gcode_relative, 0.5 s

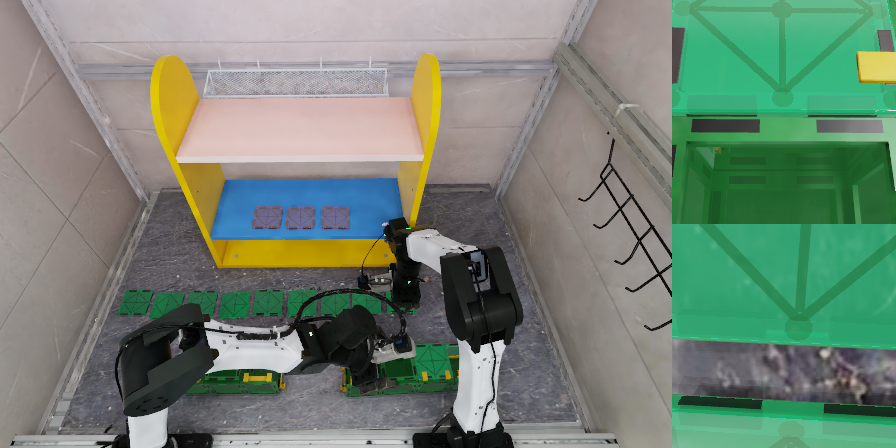R 348 -217 18, -2 -1 -100, 100 0 -2, 70. L 156 -164 79, 3 -74 -67, -100 -4 0, 81. Camera -123 -52 888, 64 0 -77, -1 -100 -1

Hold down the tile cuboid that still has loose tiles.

T1 G91 G1 X-0.2 Y0.2 Z0.2 A0.2 B-0.1 C0.0 S93.1
T2 G91 G1 X0.0 Y0.0 Z0.0 A0.0 B0.0 C0.0 S68.4
